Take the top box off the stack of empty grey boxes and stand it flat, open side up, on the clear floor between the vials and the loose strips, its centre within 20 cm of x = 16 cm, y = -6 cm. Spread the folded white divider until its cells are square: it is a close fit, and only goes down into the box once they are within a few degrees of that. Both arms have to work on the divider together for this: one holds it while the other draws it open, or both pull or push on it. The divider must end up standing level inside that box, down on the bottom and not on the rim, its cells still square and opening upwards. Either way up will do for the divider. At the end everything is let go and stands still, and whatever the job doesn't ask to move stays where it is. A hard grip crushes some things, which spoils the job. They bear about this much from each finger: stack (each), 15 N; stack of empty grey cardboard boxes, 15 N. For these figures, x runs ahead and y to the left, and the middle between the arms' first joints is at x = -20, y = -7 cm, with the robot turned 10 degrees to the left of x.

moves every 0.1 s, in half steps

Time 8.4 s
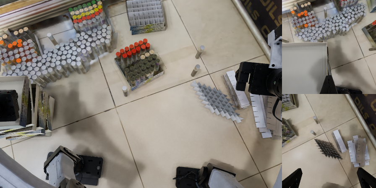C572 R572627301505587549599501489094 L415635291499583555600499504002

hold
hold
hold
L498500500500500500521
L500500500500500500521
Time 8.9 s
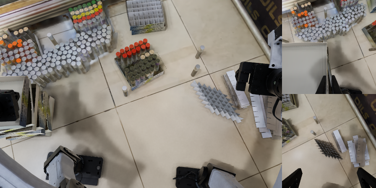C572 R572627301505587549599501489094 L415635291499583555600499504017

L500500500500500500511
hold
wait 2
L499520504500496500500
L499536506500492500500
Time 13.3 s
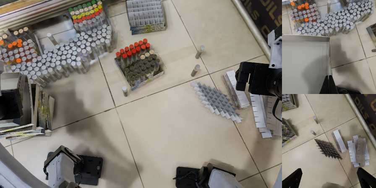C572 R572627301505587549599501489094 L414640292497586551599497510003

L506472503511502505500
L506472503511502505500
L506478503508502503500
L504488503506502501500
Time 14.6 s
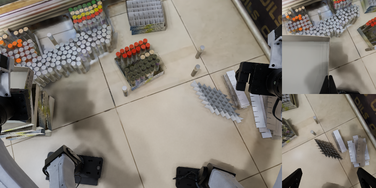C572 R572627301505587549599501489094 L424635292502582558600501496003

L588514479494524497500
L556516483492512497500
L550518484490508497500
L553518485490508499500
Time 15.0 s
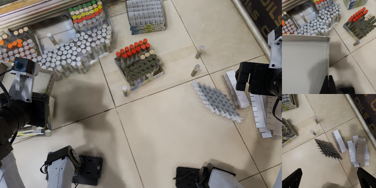C572 R572627301505587549599501489094 L437635290512582557598500480003

L570516483492516501500
L545512486496504501500
L537512493496498502500
L542514499499500504500
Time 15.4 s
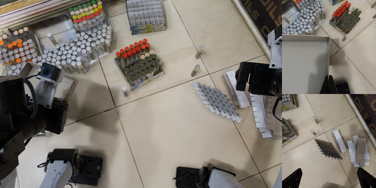C572 R572627301505587549599501489094 L450636286521583551593499465003

L564514500501510504500
L537508507
L534512512504492501500
L540518515504496501500
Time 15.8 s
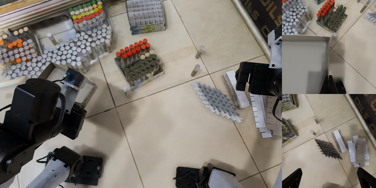C572 R572627301505587549599501489094 L460638284527584547588498453003

L564526510504508503500
L546518516504502503500
L547524520506502501500
L551530520508504501500
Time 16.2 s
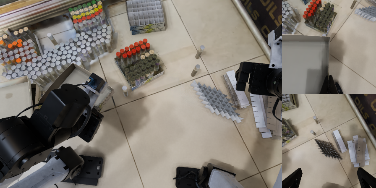C572 R572627301505587549599501489094 L470642282532585543582498443003

L568540512508514501500
L554528515508508499500
L555528519510508499500
L561528517510512497500
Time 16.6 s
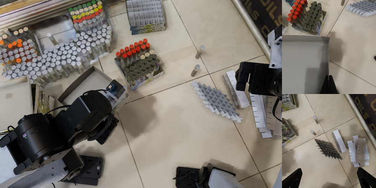C572 R572627301505587549599501489094 L479648281536585539575498434003

L574538511510518499500
L560528513508512499500
L562528512508514497500
L568530512509518495500
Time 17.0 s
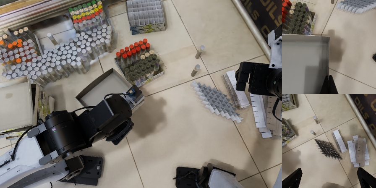C572 R572627301505587549599501489094 L489654281539585535568499427003

L579538504509526495500
L563530504508520497500
L567528506508522497500
L573528505509524495500
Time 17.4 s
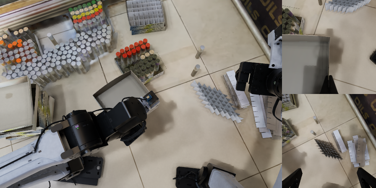C572 R572627301505587549599501489094 L499660280543585530559499419003

L585540499508528497500
L564532500508522497500
L567530502507522495500
L571532501507526493500
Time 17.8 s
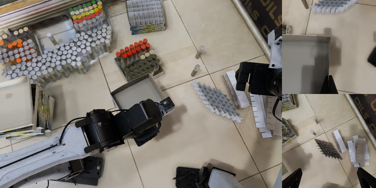C572 R572627301505587549599501489094 L509666279547585525548499413003

L581544500507530495500
L563538500506524497500
L554544499507524495500
L552552499507526493500
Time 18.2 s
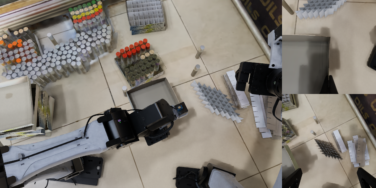C572 R572627301505587549599501489094 L518673278550585518537498407003

L554570497507532495500
L544580498506526497500
L534570502507518495500
L527556505507510493500
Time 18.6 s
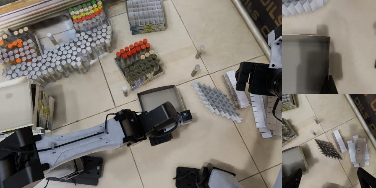C572 R572627301505587549599501489094 L522686277550586512526498403003

L521536505507506491500
L517530506507504493500
L513528506507502493500
L509532507506502497500
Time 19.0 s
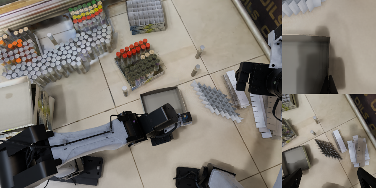C572 R572627301505587549599501489094 L524691277553584512524498403003

L505532505
L504526503
L502524504
L502526504
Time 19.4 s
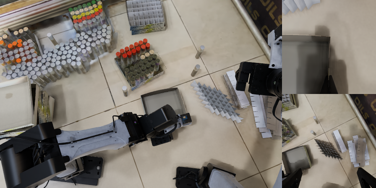C572 R572627301505587549599501489094 L524694277553584512523499403003

L501528504
L501524504
L500516502
L501512504
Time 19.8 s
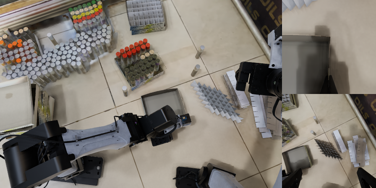C572 R572627301505587549599501489094 L525696277553584512523499403003

L498510502504498499520
L496512502504498501520
L496512501502500502511
L496510502
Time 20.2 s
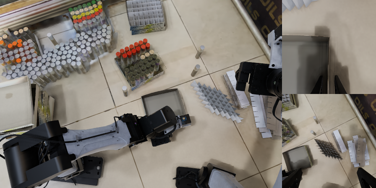C572 R572627301505587549599501489094 L525696277554584512523499403022

L499508504
L497504504
L498502502
hold
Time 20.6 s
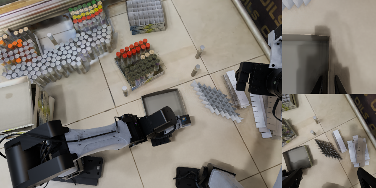C572 R572627301505587549599501489094 L525697277553584512523499403022

hold
hold
hold
R507520493495506505490 L498470500
R514538486491512507490 L498440500
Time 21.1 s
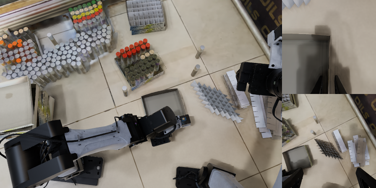C572 R572628301505588547599501488088 L524697277552584512523499403022

R514542486489512507494 L500434500
R520548483489516509484 L516424528500486500496
R524554481487520512484 L522436550497476504500
R524558479487522512491 L519452556493472509500
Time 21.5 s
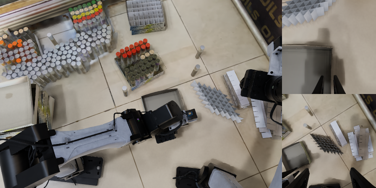C572 R575638297504592538598504479070 L529686281554583515526500404019

R522558479485522512484 L517474570491466511494
R522556483487522512484 L510492577490464513495
R524560481487522512491 L515496583490462513500
R519546488489518509500 L508494562491470509500
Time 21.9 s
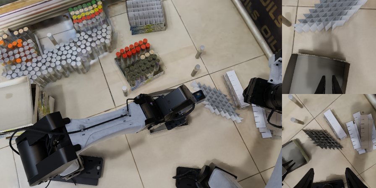C572 R579647293503595530594507468054 L533684293547586520540500409014

R517546488489516507484 L512490563493470507500
R521550487487518508484 L513488569493468507500
R526566481483524508492 L523486586493464509500
R520552485485518508500 L512490565495470507500
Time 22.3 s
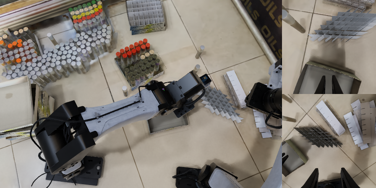C572 R582655291501597523591508459039 L538682303542587525552499414014

R520552485485520506484 L508492563493470507494
R524554483484520504484 L508492565493468507494
R527566476480524504491 L519488584495464507500
R522552481482520504500 L508492565495470507500
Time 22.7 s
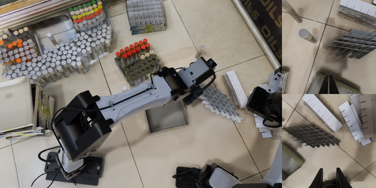C572 R585663288500599515586508450024 L543681314538588529562499422005

R526556479482522504485 L504504562495470507496
R529564476480524504485 L506514564493470509500
R527570470478526505492 L512516567495470507500
R523568477480522503491 L502524548495476507500
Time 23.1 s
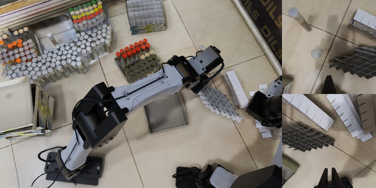C572 R588673285499600507580505441004 L547683323533589532570500429000

R520558485486516500491 L489528526495484505500
R519550490490514499500 L488524514497488504500
R517544490490512501500 L492520513498490502500
R513536490490510501500 L494520513498492502500
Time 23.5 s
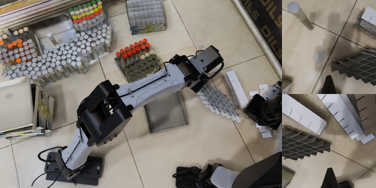C572 R591680285499600503577503436000 L547685324530590532572500431000

R509530493492508501500 L494516513498492500500
R505528493494504501500 L491512511498492500500
R503526494494504501500 L491510511498492500500
R503528492494504501500 L491510511498492500500
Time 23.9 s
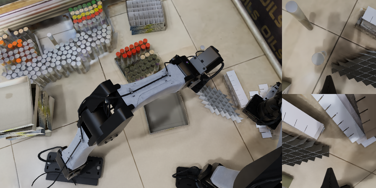C572 R592683285500600503576502435000 L547686325531590532572500431000

R503528494494504501500 L491510509498492502500
R503524492494502503500 L491510509498494502500
R501518492494502503500 L493506507
R501512490494502503500 L496502502
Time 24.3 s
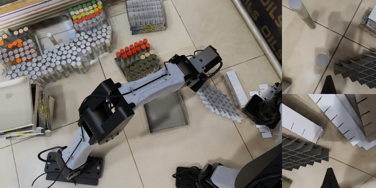C572 R593685286500600503575502434000 L546688326529590533574500433000

R497510488492502503500
R496510486492502503500
R496510486492502503500
R496508486494502503500
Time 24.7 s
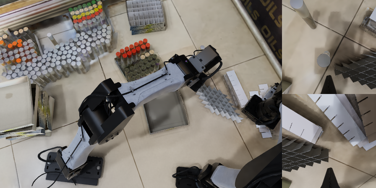C572 R593686286500600502575501434000 L546688326529590533575500433000

R497506488
R497502492
R498500496
hold
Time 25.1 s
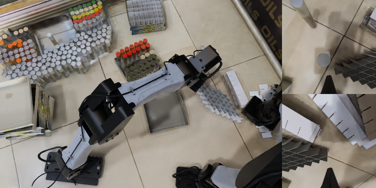C572 R592686285499600501575501434000 L546688326529590533575500433000

L502496500
L502496500
L502496500
L502496502
L502496500
R504516499 L506510501
R506532497 L510526501500498500500
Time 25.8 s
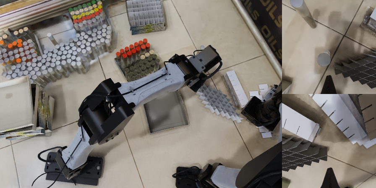C572 R592687284499600500575501433000 L546688326528590532575501433000

R508544497 L512538502
R508546501502502498500 L512546502
R511540507 L508544503
R511536511505500495500 L506540501
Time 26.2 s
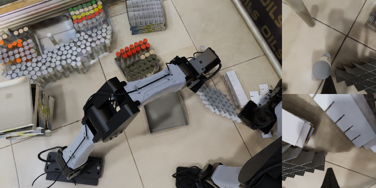C572 R592694282497600498574500433000 L547693327528590533575501434000

R502524518505498495500 L502532500
R493512527505498495500 L500526500
R484504532505498495500 L500520500
R478502533 L498516498
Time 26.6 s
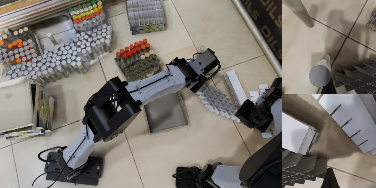C572 R591696285498600499574500433000 L547694327528590533575501434000

R476502533 L496518497
R476502531 L496518497
R474500534 L496514499
R475500537 L498510498
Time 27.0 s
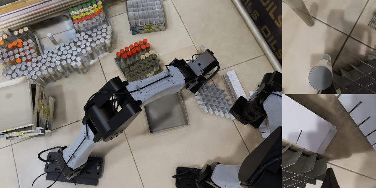C572 R586697287499600497574499433000 L547696327528590534575501434000

R484498530 L498508498
R486496532506502499500 L498506498
R488494534508502499500 L498506498
R486492536508500499500 L500504498
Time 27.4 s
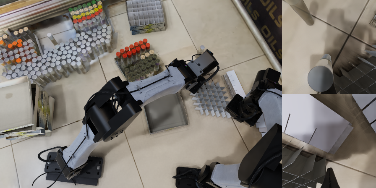C572 R584697289499600497574498433000 L547696327528590534575501434000

R490492532508500499500
R492492531508500499500
R490494532506500499500 L498500500
R488494534506498499500
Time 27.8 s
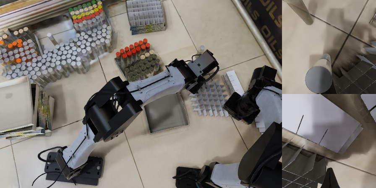C572 R582697291499600497574498432000 L547697327528590533575501434000

R488494532506498499500
R491492525508500499500
R495492523508500499500
R499492520508500501500
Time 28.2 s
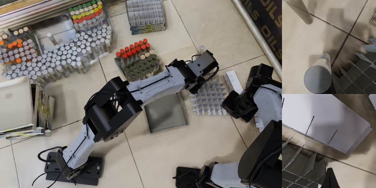C572 R581697292499600496573498432000 L547697327528590533575500434000

R499492520508498501500
R499492520508498499500
R499492520508498499500
R501492520506498499500
R500492516506498499500
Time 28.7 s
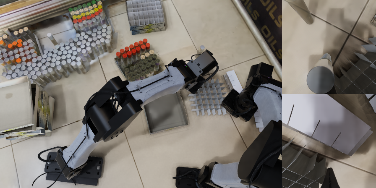C572 R581697294500600498574499432000 L547697327528590533575500434000

R499496510
hold
hold
hold
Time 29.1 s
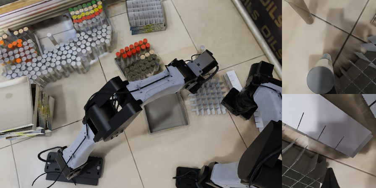C572 R581696295500600500574500433000 L547697327528590533575500434000

hold
R507500489 L493498507
R516500482 L484498514
R516476484500496500514 L486484514
R512452484500492500506 L493464511
R501436492504478499513 L502446502
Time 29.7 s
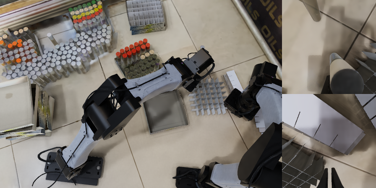C572 R582694294500600500575500434008 L543698329526591532576501435000

R496428499508464499508 L506432499500502498500
R478446505508454501521 L502418500498500498500
R463466511506450501514 L496410501496498499500
R454482518506448499521 L463416497492496501500
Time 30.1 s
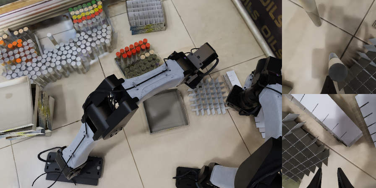C572 R579686296500600505587503450031 L544692329525592530576500435000

R452486522506450499514 L435422494488494503500
R466486518508462497508 L431430493488494503500
R472486520510466497514 L424436491487494506500
R475486523512466497514 L421446484485496508500
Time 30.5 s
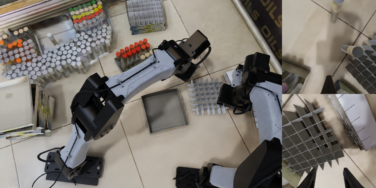C572 R573686299499600507595503469051 L534683331522594527580498440000

R471486526512464497507 L415452481483496510500
R469488526512464497514 L407452482483496510500
R469486528511464495514 L405450482483496510500
R471486528511464495508 L405454480483496510500
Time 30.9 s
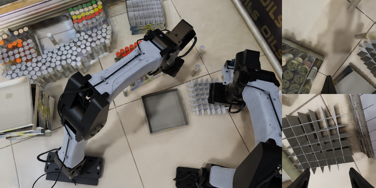C572 R567685302498600510599503487067 L520678332516596521583498444000

R473492530511468495510 L404460478483496510500
R476496531513470494510 L402468476481496510500
R478502531513472494506 L404470476481498510500
R487512526510480497500 L404476476481498510500
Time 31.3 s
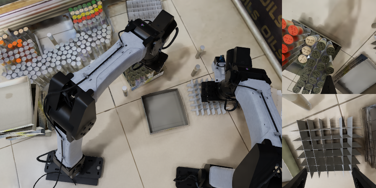C572 R563685307498599515600502501077 L506675332511598514586498449000

R496524517506488497500 L404480476483498510500
R503534508 L404482474483498510500
R502532502 L406482476483498510500
R502524500 L415482479485498510500
